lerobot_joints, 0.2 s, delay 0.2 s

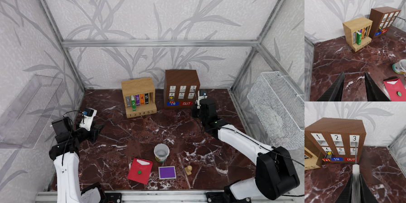R joints 21 84 54 2 20 7, 432 -201 198, 90 -2 -45, 0 -100 5, 15. L joints 25 55 48 -35 42 30, 288 316 231, 78 -37 -50, -42 -91 1, 44. Camera -119 59 889, 64 0 -77, -1 -100 0
{"right_j1.pos": 21.3, "right_j2.pos": 84.4, "right_j3.pos": 54.1, "right_j4.pos": 1.7, "right_j5.pos": 19.9, "right_j6.pos": 7.2, "right_grip.pos": 17, "left_j1.pos": 25.3, "left_j2.pos": 54.8, "left_j3.pos": 47.7, "left_j4.pos": -34.8, "left_j5.pos": 41.9, "left_j6.pos": 30.0, "left_grip.pos": 47}

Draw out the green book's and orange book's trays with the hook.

{"right_j1.pos": 20.9, "right_j2.pos": 85.5, "right_j3.pos": 57.6, "right_j4.pos": -0.9, "right_j5.pos": 19.3, "right_j6.pos": 6.4, "right_grip.pos": 0, "left_j1.pos": 25.3, "left_j2.pos": 54.8, "left_j3.pos": 47.7, "left_j4.pos": -34.8, "left_j5.pos": 41.9, "left_j6.pos": 30.0, "left_grip.pos": 48}
